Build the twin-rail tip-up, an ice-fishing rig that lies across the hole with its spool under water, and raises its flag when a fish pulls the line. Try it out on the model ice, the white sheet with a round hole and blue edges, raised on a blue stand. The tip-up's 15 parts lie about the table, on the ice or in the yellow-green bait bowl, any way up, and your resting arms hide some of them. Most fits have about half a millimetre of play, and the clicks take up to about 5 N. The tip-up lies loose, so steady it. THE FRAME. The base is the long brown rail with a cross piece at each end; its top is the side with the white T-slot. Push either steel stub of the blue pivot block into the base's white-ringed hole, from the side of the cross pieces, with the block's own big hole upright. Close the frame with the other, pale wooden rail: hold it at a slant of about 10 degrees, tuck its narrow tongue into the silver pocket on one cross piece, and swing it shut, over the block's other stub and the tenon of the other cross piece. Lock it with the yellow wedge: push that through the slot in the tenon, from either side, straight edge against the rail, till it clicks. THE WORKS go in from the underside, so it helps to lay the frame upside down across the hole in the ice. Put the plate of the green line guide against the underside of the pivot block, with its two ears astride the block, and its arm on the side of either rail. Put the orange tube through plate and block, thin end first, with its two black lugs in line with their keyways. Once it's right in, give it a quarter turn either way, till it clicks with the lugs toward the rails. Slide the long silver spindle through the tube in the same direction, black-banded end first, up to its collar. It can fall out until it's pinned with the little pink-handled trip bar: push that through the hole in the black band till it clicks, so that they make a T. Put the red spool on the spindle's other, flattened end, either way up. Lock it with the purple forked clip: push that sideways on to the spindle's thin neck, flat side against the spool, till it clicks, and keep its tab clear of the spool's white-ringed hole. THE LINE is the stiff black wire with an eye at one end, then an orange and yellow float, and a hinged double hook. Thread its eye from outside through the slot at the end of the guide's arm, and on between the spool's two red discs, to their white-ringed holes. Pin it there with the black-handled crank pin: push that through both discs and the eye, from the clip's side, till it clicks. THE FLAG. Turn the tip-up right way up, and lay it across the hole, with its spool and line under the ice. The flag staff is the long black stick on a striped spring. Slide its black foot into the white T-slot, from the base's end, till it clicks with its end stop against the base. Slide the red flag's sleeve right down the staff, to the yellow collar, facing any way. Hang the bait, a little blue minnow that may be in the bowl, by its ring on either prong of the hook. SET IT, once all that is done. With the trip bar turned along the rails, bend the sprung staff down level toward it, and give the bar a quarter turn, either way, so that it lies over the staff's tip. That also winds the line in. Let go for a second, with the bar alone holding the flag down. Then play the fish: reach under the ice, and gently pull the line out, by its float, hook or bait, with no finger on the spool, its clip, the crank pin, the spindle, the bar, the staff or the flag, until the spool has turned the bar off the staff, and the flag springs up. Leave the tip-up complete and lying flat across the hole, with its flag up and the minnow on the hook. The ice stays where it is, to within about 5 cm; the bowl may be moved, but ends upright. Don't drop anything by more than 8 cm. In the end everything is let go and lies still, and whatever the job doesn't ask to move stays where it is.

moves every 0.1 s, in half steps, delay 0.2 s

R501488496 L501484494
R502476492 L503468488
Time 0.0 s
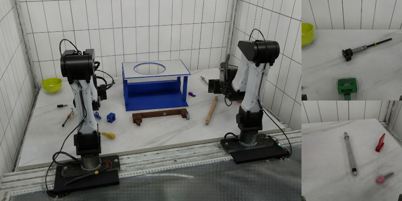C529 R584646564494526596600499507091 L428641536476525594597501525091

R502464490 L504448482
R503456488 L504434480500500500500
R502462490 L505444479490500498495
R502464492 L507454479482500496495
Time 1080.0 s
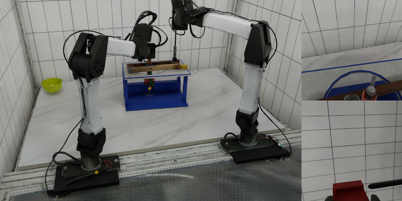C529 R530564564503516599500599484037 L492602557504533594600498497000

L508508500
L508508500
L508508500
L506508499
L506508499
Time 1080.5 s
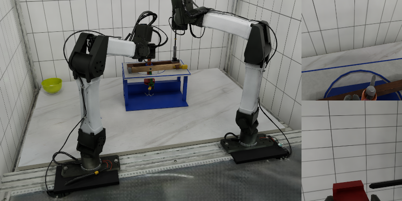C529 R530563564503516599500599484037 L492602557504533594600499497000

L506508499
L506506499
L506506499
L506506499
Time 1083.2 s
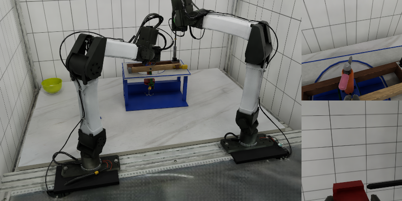C529 R530564564503514599500599486037 L500603550507533594600501492000

L492504525498494498500
L485500513
L478500505
L475502501
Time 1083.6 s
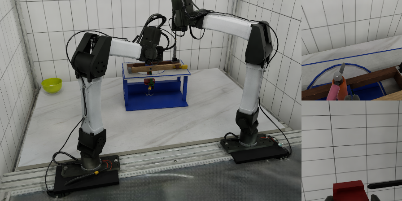C529 R530564564503514599500599486037 L501604554506534594600501493000

L474502498
L472500498
L472500498
L477500495
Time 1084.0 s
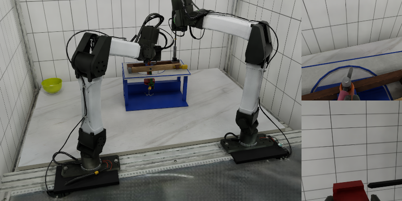C529 R530564564503514599500599486037 L498604555505534594600500494000

L479500495
L476498497
L474496498
L473496500
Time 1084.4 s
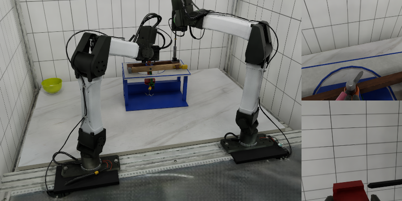C529 R530564564503514599500599486037 L497604556506535594600499493000

L478496497
L480496496
L480496496
L480496496
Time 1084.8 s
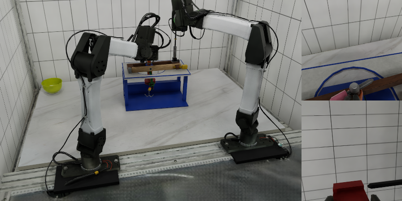C529 R530564564503514599500599486037 L496604557507535593600499493000

L479496495
L479496495
L479496495
L479496493
L479496493
L483496494
L484496496
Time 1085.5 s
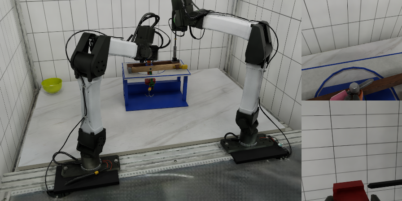C529 R530564564503514599500599486037 L496604557507535593600499493000

L485496495
L485496495
L485496495
L484496496
L485496495
L485496495
L485496495
L485496495
L484496496
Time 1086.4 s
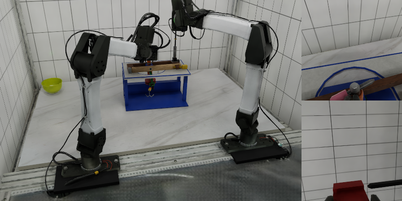C529 R530564564503514599500599486037 L496604557507535593600499493000

L484496496
L491494496
L497494495
L501494494
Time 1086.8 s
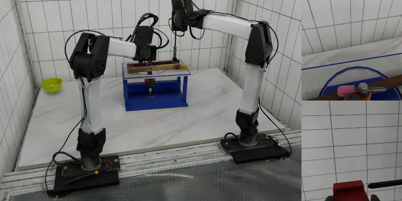C529 R530564564503514599500599486037 L494604557506535593600499494000

L501494494
L501494494
L501494494
R498504502 L500492490
R498506502 L502488484
R498510502 L503486476
R498512502 L503484470
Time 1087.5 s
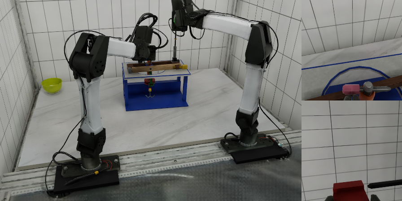C529 R530565564503514599500599486037 L493604556505534594600499495000

R500508502 L504492474
R500504500 L506498475
R502500500 L506504475
R502502500 L506508475493500503500
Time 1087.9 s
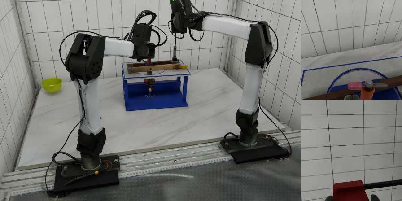C529 R530567565503515599501599485037 L492599553505532595600499496000

R502500498 L506504475494500501500
R502496498 L504504480
R504496499 L504506482
R505498497 L504508480
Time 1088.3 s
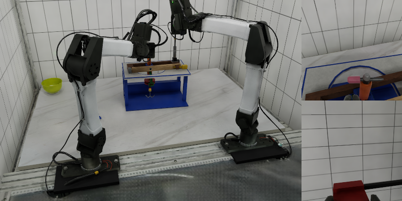C529 R529569565503515599501599485037 L492598550505532595600500495000

R505502497 L505508479
R505496497 L506510483
R505490497 L505510489
R505486497 L506512493
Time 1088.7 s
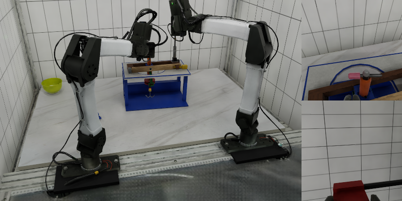C529 R529570565503515599502599484037 L492597549504532595600500495000

R505488497 L506514493
R505488497 L508514494
R505488497 L508514494
R505488497 L508514494
R505488497 L508514494
R505488497 L508512494
R505490497 L507512495
R502492498 L505510495
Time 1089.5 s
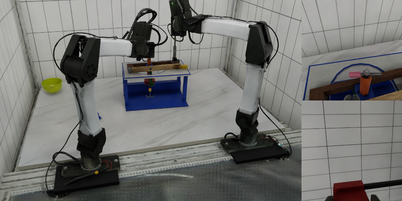C529 R529570565503515599501599485037 L492597548504533594600500496000

R502496500 L503510497
L505510497
L505508497
L503508497
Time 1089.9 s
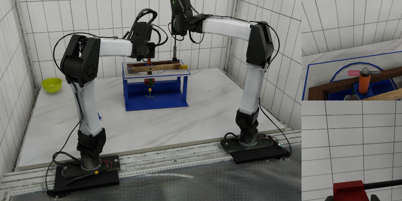C529 R530569564503514599500599486037 L492598548504533594600500496000

L505508497
L505508497
L505508497
L505508497
L505508497
L502506498
L502506498
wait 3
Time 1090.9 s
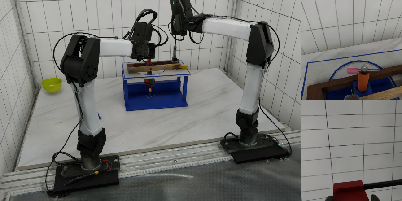C529 R530569564503514599500599486037 L492598547504534594600499495000

R500506500
R500512500
R500514500
R500516500
R500514498502500500490
R500512498
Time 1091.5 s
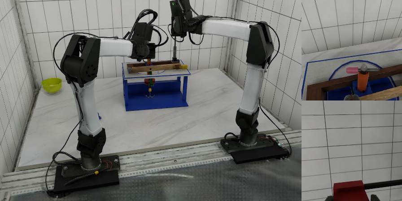C529 R530571565503515599500599485037 L492598547505534594600499495000

R500516498
R500520500
R500524500
R500528500
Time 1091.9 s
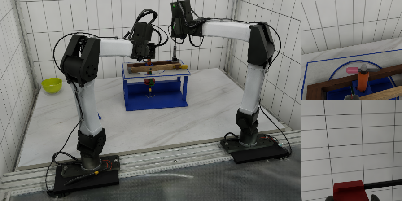C529 R530571564503513599498599487037 L492598547504534594600499495000

R498534500497500495490
R498538502495500493490
R498542502494500490490
R495548503492500490490
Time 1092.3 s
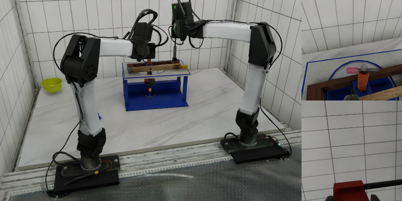C529 R530571564502510599495599490037 L492598547504534594600499495000

R495552503492500488490
R495556503490500488490
R500500500500500500490
R500500500
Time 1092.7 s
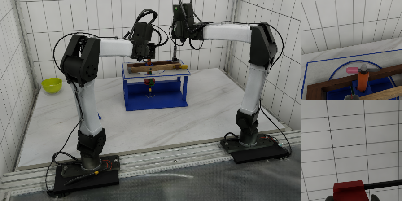C529 R531572564502508600493599492037 L492598547505534594600499495000

hold
hold
R495512503494500492490
R493524505487498483490
R490530506482498478490
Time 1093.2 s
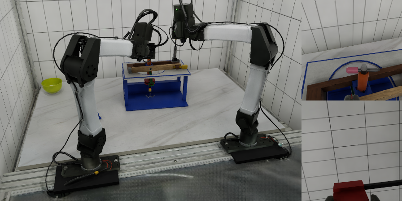C529 R531572564502508600493599492037 L492598547505534594600499495000

R488538508479498473490
R486552509481498475490
R488564508484498480490
R490574506486498482490
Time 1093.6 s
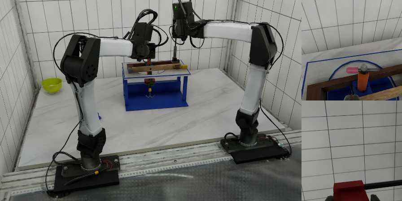C529 R531571564503512599498599488037 L492598547505534594600499495000

R490584506486498482490
R490586506486498482490
R491584504487498483490
R493584503487498483490
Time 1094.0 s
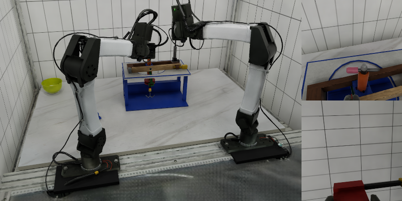C529 R530575564503512599499599488037 L492598547504534594600499495000

R493584503487498483490
R495580503487498485490
R496578501487498485490
R496578501487498485490
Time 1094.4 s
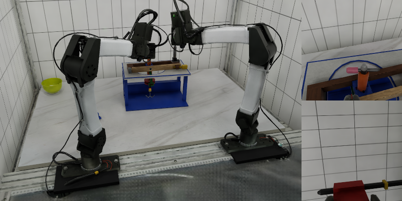C529 R530580564503513599499599487037 L492598547504534594600499495000

R496580501487498485490
R496572501487498485490
R496562501487498485490
R498546502490498488490
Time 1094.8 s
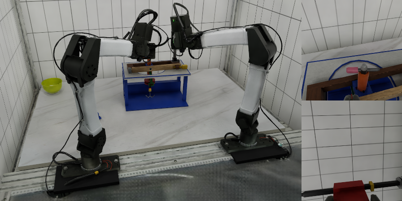C529 R530585564503513599499599487036 L492599547504534594600499495000

R498536502492498490490
R498528502494498492490
R498518502497498495490
R498512500498498498490
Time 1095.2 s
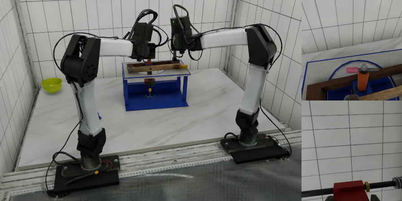C529 R530586564503513599499599487036 L492599547504534594600499495000

R498508500498500500490
R498508500
R498508502
R500508502
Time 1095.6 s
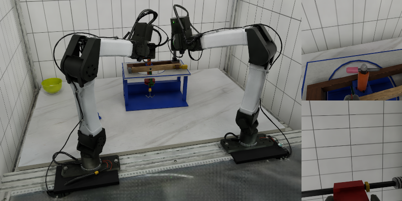C529 R530586564503512599499599488036 L492599547504534594600499495000

R500508502
R500508502
R498508500
R498508500
R498508500
R500508502
R500508502
R500508502
R500508502
R500508500
R498508500
R498508500
R498506500
R500508502
R500508502
R500508502
R498508500
R498506500
R498506500
R498508500
R500508500
R500508502
R498516502497498493490
R496526499494498490490
R496534499493496486490
R496542499491496484490
R498546500489496483490
R498550500489498483490
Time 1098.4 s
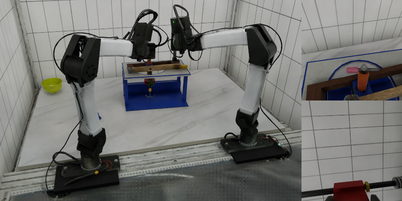C529 R530586564503512599498599488036 L492599547504534594600499495000

R498552500489498483490
R496554499489496483490
R498552500489498483490
R498552500490498481490
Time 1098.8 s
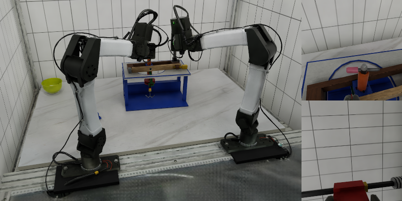C529 R530586564503512599498599488036 L492599547504534594600499495000

R498542500491498484490
R498532500494498488490
R498524500496498491490
R498518500497498493490
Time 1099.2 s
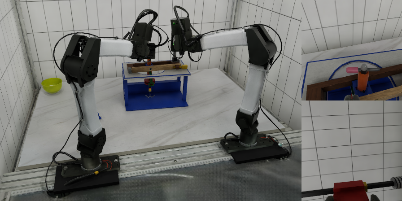C529 R530586564503512599498599488036 L492599547504534594600499495000

R500512500499498496490
R500506500501498496490
R498506498
R498508498
R498506498
R500508500
R500508500
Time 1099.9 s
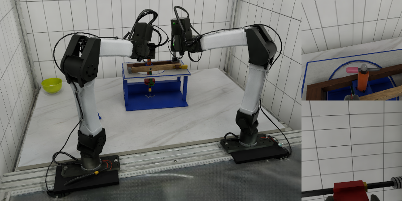C529 R530586564503511599497599489036 L492599547504534594600499495000

R500506498
R498508498
R498508498
R498508498
R500508498
R500508500
R500506500
R498506500
R498506498
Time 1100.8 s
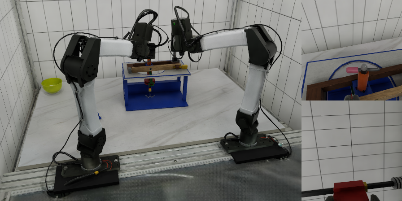C529 R530586564503511599497599489036 L492599547504534594600499495000

R498506500
R500508500
R500506500
R498506500
R498506498
R498506498
R498508500
R500506500
R500506500
R498508500
R498506498
R498506498498498498529
R498506500498498498529
R500506500498500498525
R500504500
R500504500
